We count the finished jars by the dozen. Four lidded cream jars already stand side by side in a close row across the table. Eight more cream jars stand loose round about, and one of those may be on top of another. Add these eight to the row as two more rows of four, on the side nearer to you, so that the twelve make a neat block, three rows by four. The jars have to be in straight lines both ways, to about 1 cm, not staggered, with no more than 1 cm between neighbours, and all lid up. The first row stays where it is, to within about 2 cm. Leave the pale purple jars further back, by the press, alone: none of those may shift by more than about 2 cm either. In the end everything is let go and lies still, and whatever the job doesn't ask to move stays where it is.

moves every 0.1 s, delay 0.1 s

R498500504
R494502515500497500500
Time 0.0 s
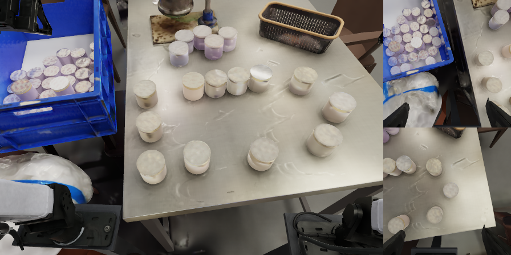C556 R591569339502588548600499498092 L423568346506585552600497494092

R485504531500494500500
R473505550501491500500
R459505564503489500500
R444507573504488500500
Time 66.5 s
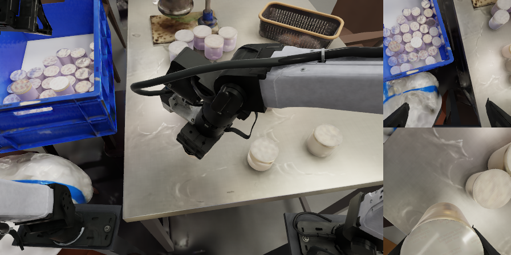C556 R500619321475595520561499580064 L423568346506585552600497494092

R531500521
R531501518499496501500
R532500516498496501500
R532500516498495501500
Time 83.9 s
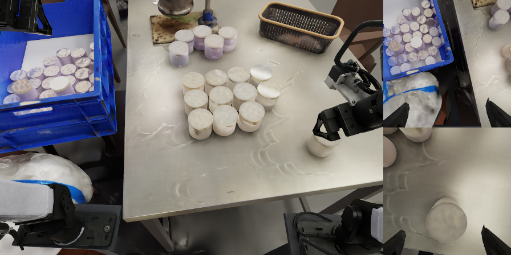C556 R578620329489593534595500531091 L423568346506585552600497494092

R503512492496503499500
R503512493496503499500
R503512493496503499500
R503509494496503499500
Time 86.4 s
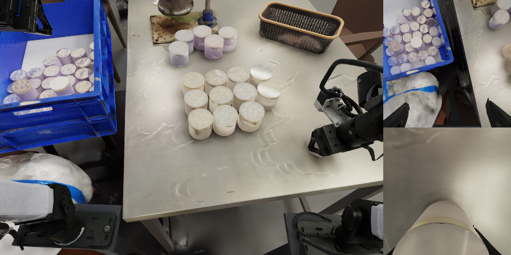C556 R580639327491595530596501527065 L423568346506585552600497494092

R501459512507499499488
R502445516509499499494
R503437522512499499494
R502448516508499499494
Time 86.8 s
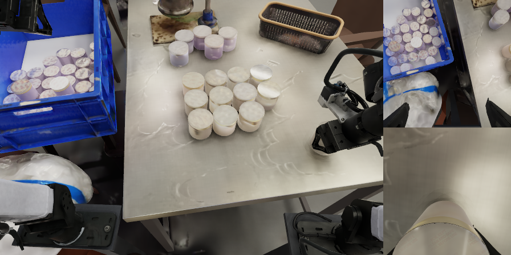C556 R579631326491596528596502527065 L423568346506585552600497494092

R501460512504499500504
R501472511504499500500
R501479512505499500500
R500485510505499500500
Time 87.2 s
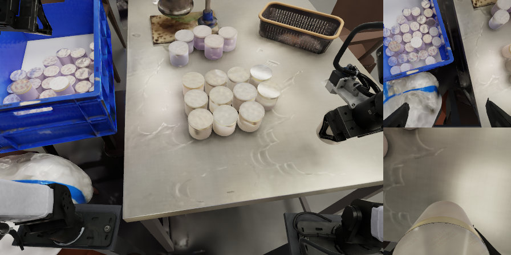C556 R580622326491596528596502527065 L423568346506585552600497494092

R500486510504499500500
R500486510505499500500
R500486511505499500500
R500488509504499500500
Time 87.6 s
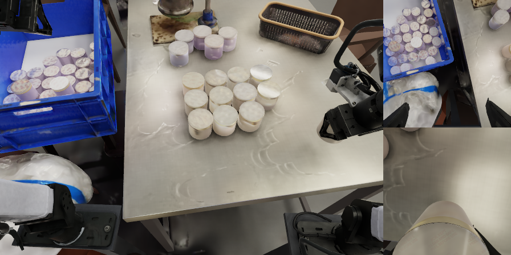C556 R580621327491596528596501527065 L423568346506585552600497494092

R500492506503499500500
R499496503
hold
hold
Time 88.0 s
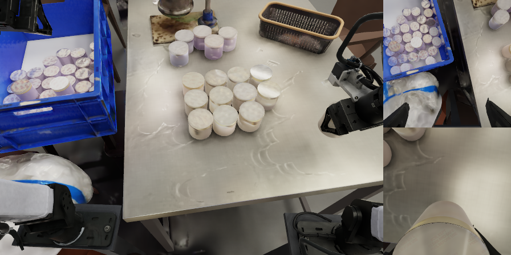C556 R580619329491595531596500527065 L423568346506585552600497494092

R488500509500492500500
R477501518500484500500
R469503524499478500500
R466504525499476500500
R465503525499475499500
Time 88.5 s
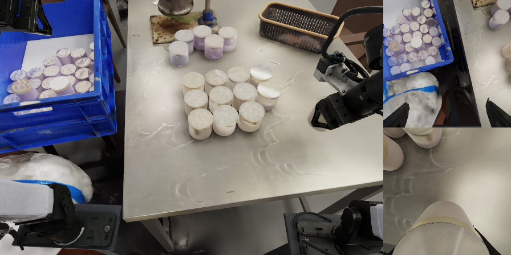C556 R574619334487595528591501542065 L423568346506585552600497494092

R465503526500474499500
R466511523499474500500
R467519519497474500500
R474532509496476500500
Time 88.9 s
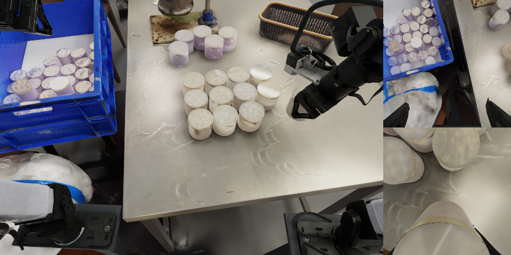C556 R563621343481596522577501564065 L423568346506585552600497494092

R481539502496478500500
R488533496496483500500
R490538490495489500500
R490545488495493500500
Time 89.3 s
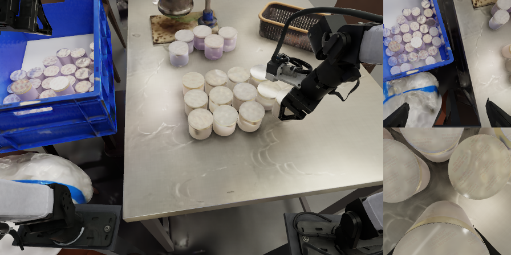C556 R558630348477596518564501577065 L423568346506585552600497494092

R492541485494496500500
R494534482493497499500
R493520490496498500500
R491512497498498500500
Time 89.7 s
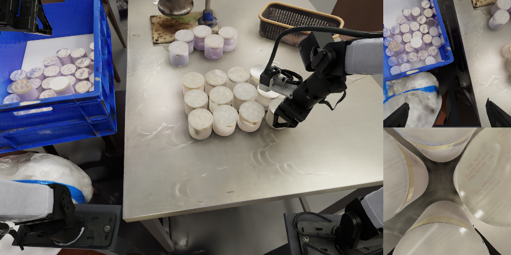C556 R557638348476596517561501579065 L423568346506585552600497494092

R491506498498499500500
R491501500500499500500
R493499501
R495500501
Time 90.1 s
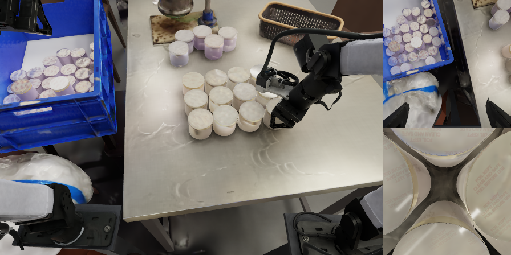C556 R555639349476596516559501581065 L423568346506585552600497494092

R496500500
R496500500
R496501500
R496501500
R498501500
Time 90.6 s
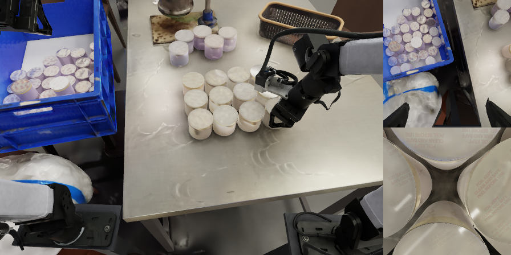C556 R554639349476596517559501581065 L423568346506585552600497494092

hold
hold
hold
R500501499499500500527
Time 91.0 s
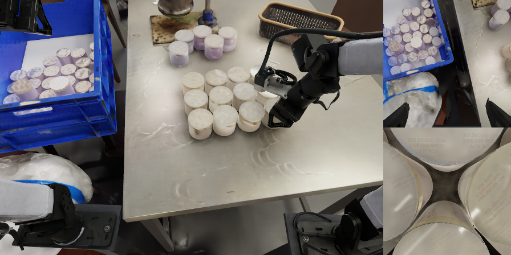C556 R554639349476596517559501581065 L423568346506585552600497494092

R500501499499500500527
R500501499499500500515
R501502498
R501502498
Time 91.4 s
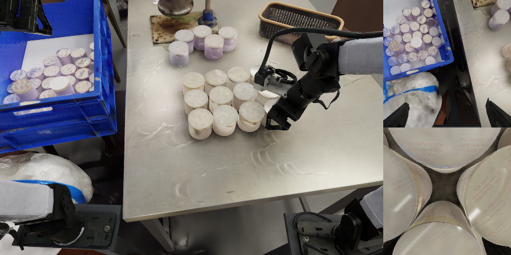C556 R554638349476595517559501580091 L423568346506585552600497494092

R500502498
R502486500501500500500
R503469503503500500500
R504455504505500501500
R505446505507500501500
R502447502505500501500
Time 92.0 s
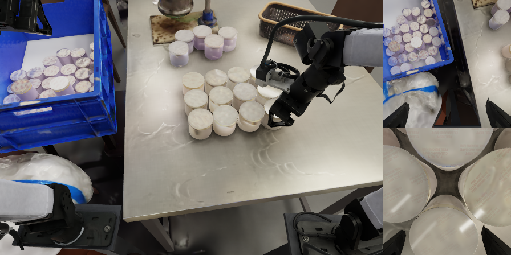C556 R554631348476596515559503580091 L423568346506585552600497494092

R499452500502500500500
R500450495
R503445493503500501500
R505442487505500501500
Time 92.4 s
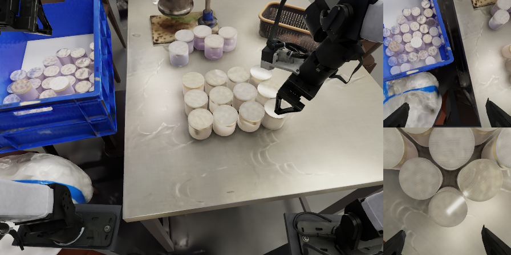C556 R554617346477597512559505580091 L423568346506585552600497494092

R506441483506500501500
R507443478506500501500
R508444478506500501500
R506462486505500501500
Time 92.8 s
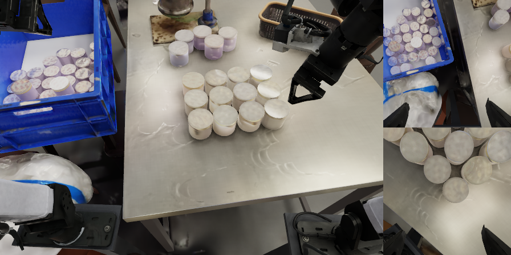C556 R555599339477596512559504580091 L423568346506585552600497494092

R504479495505500501500
R503493498
R503496498
R504496497
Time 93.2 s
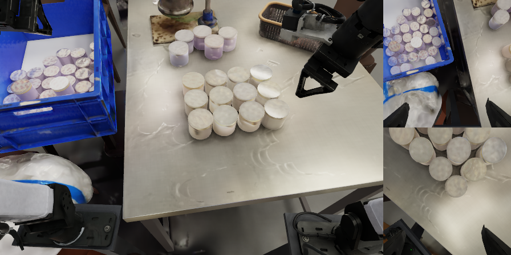C556 R556592338476596515559502580091 L423568346506585552600497494092

R504496497
R503496498
R501497498
R501498498
hold
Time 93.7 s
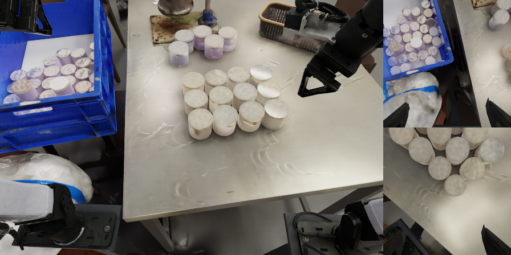C556 R557591338476596517559501580091 L423568346506585552600497494092

hold
hold
hold
hold
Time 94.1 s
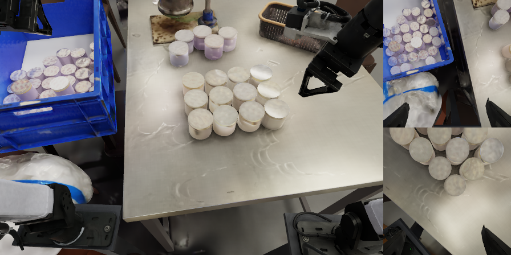C556 R557591337476596517559501581091 L423568346506585552600497494092

hold
hold
hold
hold
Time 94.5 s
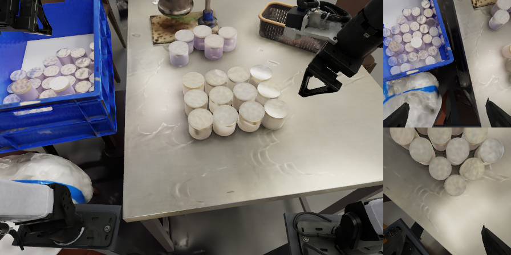C556 R557591337476595517559501581091 L423568346506585552600497494092

hold
hold
hold
hold
